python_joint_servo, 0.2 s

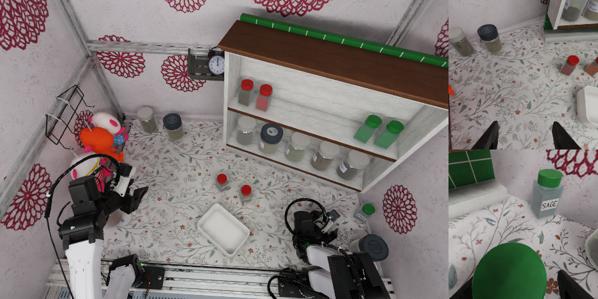R joints 9 74 4 23 57 40, 225 -412 49, 52 -77 -38, -82 -57 1, 74. L joints 19 46 56 -53 34 28, 237 285 268, 75 -35 -56, -43 -91 -1, 57. Camera -91 -3 982, 57 2 -82, 5 -100 1
right.servo_j([0.165, 1.297, 0.074, 0.406, 0.992, 0.699])
right.gripper.move(0.074)
left.servo_j([0.332, 0.802, 0.979, -0.925, 0.600, 0.496])
left.gripper.move(0.057)

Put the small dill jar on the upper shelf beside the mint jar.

right.servo_j([0.168, 1.290, 0.080, 0.412, 0.969, 0.688])
left.gripper.move(0.058)
